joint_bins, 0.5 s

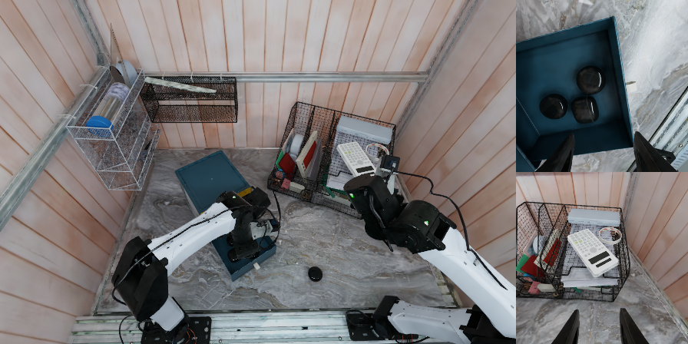R joints 44 65 83 -66 56 42, 270 -243 350, 83 -34 -44, -36 -93 2, 38. L joints -44 91 75 -70 3 26, 205 101 120, 0 -7 -100, -94 -33 2, 56. Camera -111 66 888, 63 -1 -78, -2 -100 0

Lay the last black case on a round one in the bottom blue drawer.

127 128 128 128 128 128 100 98 151 153 140 135 144 160
